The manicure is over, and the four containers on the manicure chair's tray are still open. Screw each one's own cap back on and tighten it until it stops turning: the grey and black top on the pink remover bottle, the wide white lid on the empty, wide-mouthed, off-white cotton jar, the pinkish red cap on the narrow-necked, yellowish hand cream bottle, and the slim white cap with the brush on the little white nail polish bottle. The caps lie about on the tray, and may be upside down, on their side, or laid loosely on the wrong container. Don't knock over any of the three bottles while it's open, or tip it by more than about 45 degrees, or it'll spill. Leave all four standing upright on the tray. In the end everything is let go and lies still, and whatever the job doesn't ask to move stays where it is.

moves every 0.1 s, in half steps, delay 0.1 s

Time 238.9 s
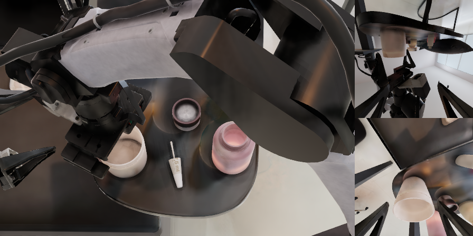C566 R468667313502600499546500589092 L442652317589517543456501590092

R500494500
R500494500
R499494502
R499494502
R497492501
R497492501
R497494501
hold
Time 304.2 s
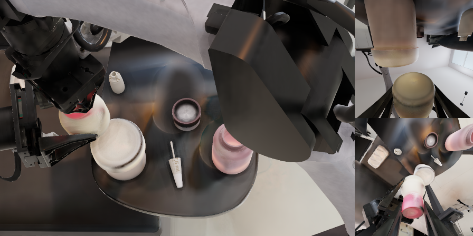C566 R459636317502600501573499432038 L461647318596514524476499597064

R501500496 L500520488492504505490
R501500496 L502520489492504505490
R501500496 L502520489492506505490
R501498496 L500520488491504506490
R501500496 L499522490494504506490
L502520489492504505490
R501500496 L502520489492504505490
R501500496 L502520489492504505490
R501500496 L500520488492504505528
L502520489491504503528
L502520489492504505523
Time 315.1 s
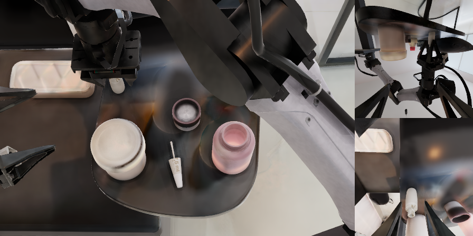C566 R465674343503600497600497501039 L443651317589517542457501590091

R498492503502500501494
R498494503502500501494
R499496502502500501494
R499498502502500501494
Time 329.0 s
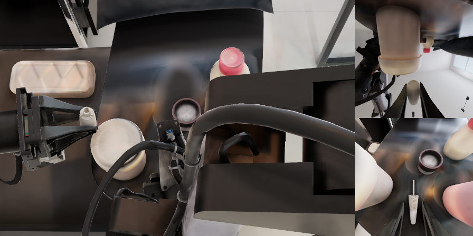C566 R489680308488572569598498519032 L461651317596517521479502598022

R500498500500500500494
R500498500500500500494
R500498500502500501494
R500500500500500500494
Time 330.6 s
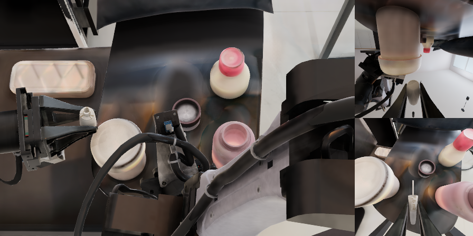C566 R490665305488574566597496523017 L461651317596517521479502598022

R433402500414530515500
R439440506393546514500
R445458500380550522500
R439458491377552532500
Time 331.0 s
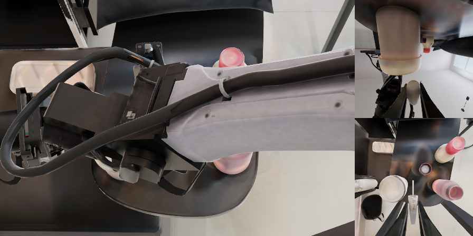C566 R483649310496593535600503503017 L461651317596517521479502598022

R425440487377554546500
R413426491380556556500
R411422494381552561500
R411418494382550564500
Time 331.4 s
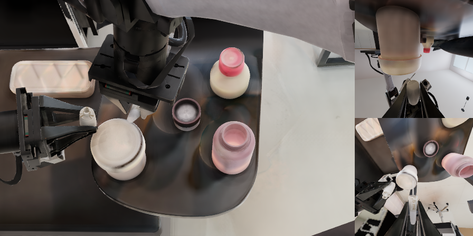C566 R477639314481597482593512466017 L461651317596517521479502598022

R415426495390544562500
R421432496400538559500
R435456493422526550500
R448476495439520542500
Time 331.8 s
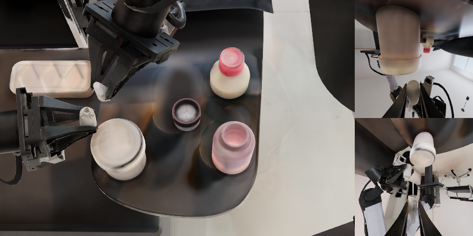C566 R467630316450570448579512440017 L461651317596517521479502598022

R467486493458512528500
R482496491469508515500
R489502491477504506500
R493508493482504502500
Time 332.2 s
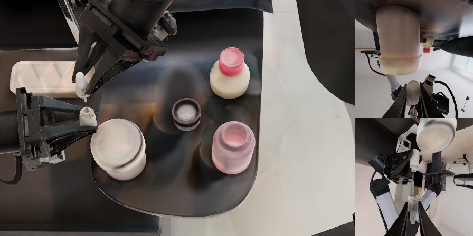C566 R462626316438553442574512433017 L461651317596517521479502598022

R494512494484502502500
R496512495484502502500
R498512496487502501500
R499506497493502500500
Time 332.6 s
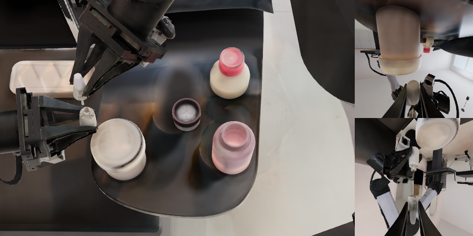C566 R462627316438550440573510432017 L461651317596517521479502598022

hold
hold
hold
hold
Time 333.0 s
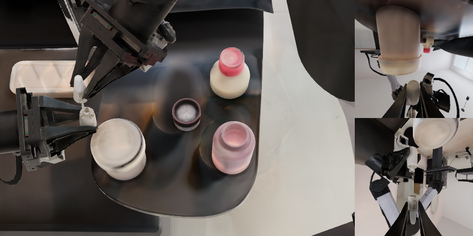C566 R462627315437548439573508432017 L461651317596517521479502598022

R501514503498500499500
R504528505498500496500
R505532508
R505530508
R503512507503498502500
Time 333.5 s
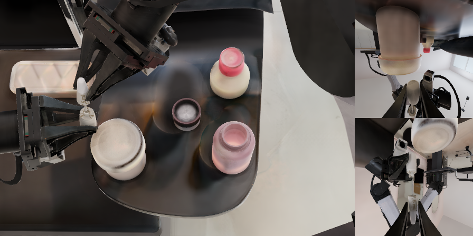C566 R462631316438548438572505431017 L461651317596517521479502598022

R499498504507498504500
R501496503507498504500
R499496502505498503500
R502494501
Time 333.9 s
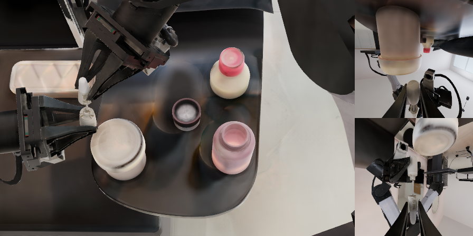C566 R462631317437548439572506431017 L461651317596517521479502598022

R500494500505498503500
R500494500505498503500
R500494500505498503500
R502494501
R500494500
R500494500
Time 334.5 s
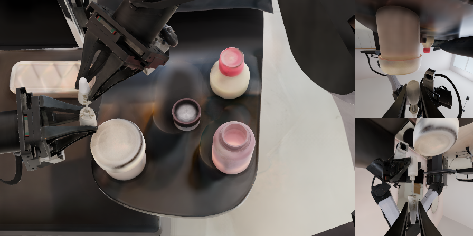C566 R462631317437548439572507431017 L461651317596517521479502598022

R500494500
R502494501
R500494500
R500496500
R502516497499500497500
R503536492496500495500
R500542493494500494500
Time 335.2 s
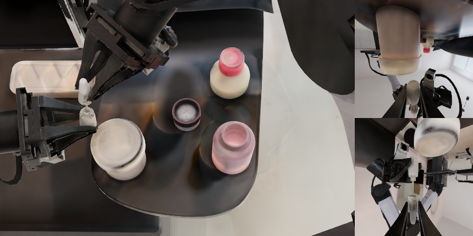C566 R462632317437548439572508431017 L461651317596517521479502598022

R497542493496500495500
R494546494494500494500
R495552492493500493500
R495556492491500492500
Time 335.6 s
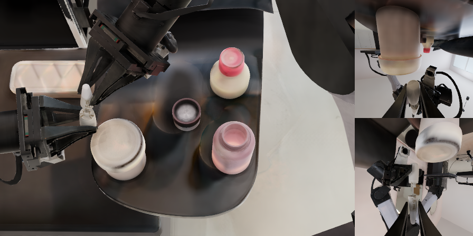C566 R462636317436548440572511432017 L461651317596517521479502598022

R495560490489500491500
R494544491491500492500
R492524495493500493500
R494520494495500492500
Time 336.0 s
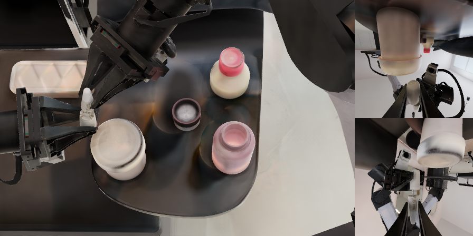C566 R461639317435548441572512431017 L461651317596518520479501598022

R494522494495500492500
R494522494495498492500
R495522492495498492500
R495522492495498492500
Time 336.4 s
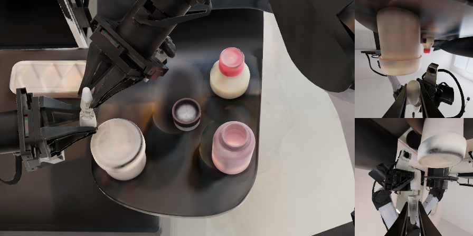C566 R461639318435548441571512431017 L461651316596518520479501598022

R494522494495498492500
R495520492495498492500
R497520498497500493500
R500520500497500493500
R503518499499500494500 L499496504
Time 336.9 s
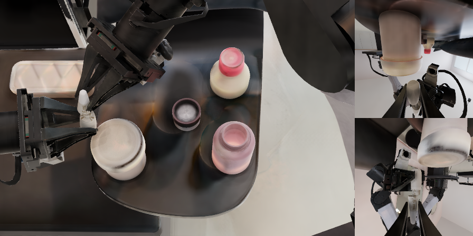C566 R460639317435547440572511431017 L461652316596519519480502598022

R503516499 L501494506
R506514499 L501492506501496496490
R507514497502500494500 L501494506501496496490
R506512499 L499492504501496496490
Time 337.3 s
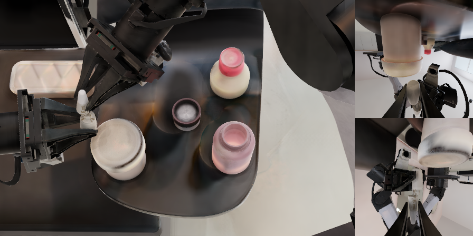C566 R460640317435546439572510431017 L461652316596519519480501598022

R507512497 L498492506
R507510497 L500492507
R507510497 L500492507
R506510499 L498492506
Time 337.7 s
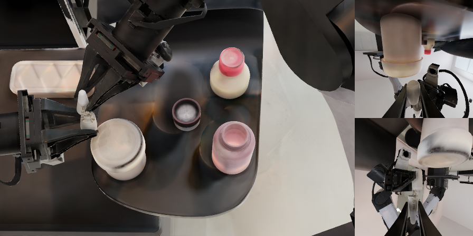C566 R460640317435546439571509431017 L461653316596519519480501598022

R506510499 L498492506
R506510499 L501492506
R506510499 L501492506
R506510499 L499492504
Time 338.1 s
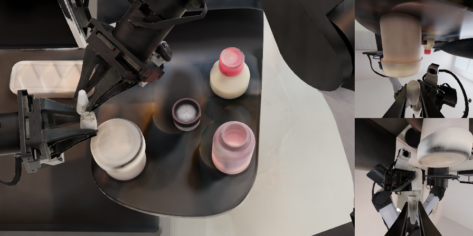C566 R460640317435546439571509431017 L461652316596519520480501598022

R506512499 L499494504
R506512499503498495500 L499496504
R507514500503498495500 L501496503
R507514500504498493500 L499496502
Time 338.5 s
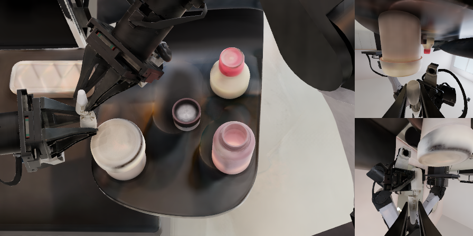C566 R460639317435545439571508430017 L461652316596518520479502598022

R505514503505498496500
R502506501 L503504495
R502506501 L502504497
R501484506506500502500 L502504497
R501460510509498504500 L502504497
R502450511509498504500 L502504497
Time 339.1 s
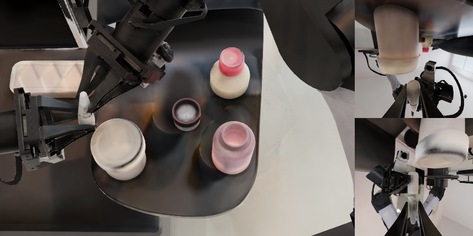C566 R460640317436547439572507431017 L461651317596516522477502597022

R502442511510500507500 L499504497
R503434509508500510500 L496508495501502506490
R503424509507500512500 L496512495498502506490
R503414509507502514500 L496512495498502506490
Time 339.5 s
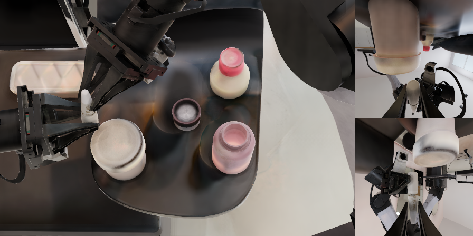C566 R462638317440551438573504432017 L462649317596515522478501598022

R503410509508502517500 L494516494497502505490
R504422505505502515500 L494516491495502504490
R501438506502502516500 L494514494
R492438512503504521500 L497514493
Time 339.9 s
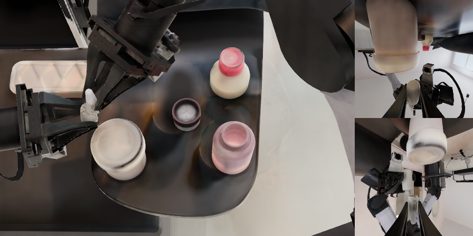C566 R464637316443553438574501433017 L461649318596516522478499597022

R490434512504504524500 L503514492496504502490
R488434511504504524500 L503514492
R488432511501504524500 L502512494
R488432511501504524500 L502510497
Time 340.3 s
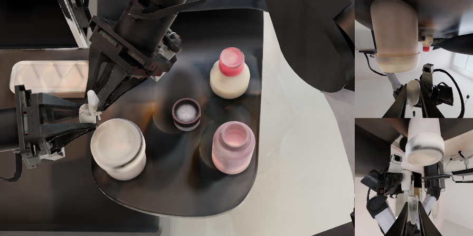C566 R464638316444555438574500433017 L461650317596517521478500598022

R487432513502504525500 L501510498
R485434512502506525500 L500506500
R487442506500504522500
R489458502497502515500
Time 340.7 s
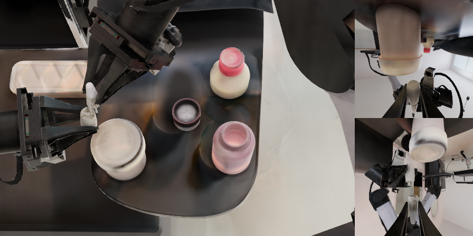C566 R464632317440552440573507432017 L461651317596517520479501598022

R493480500496502509500
R497496498
hold
R502504497
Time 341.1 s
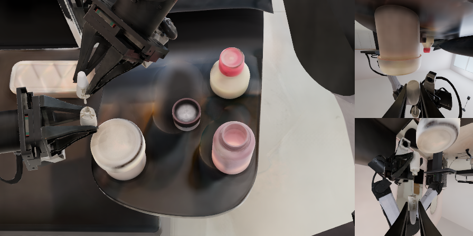C566 R462628317437548439573509432017 L461651317596517520479501598022

R504506498
R504508498
R504508498
R504506498
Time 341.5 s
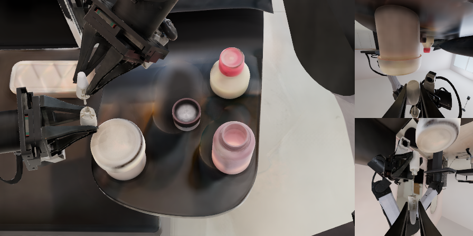C566 R462629317437548439573509432017 L461651317596517520479501598022

R500502500
hold
hold
R502522497498500496500
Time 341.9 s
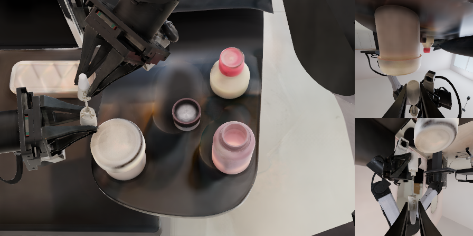C566 R463629317437548439572508432017 L461651317596517520479501598022

R505544492494500494500
R504552491494500494500
R497554493496500495500
R493554496496500495500
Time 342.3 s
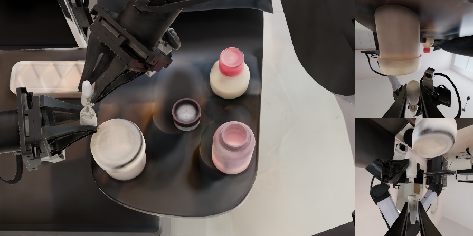C566 R463633316437548439572509431017 L461651317596517520479501598022

R494558491494498494500
R495564490491498492500
R493570488491498492500
R492552490493498493500
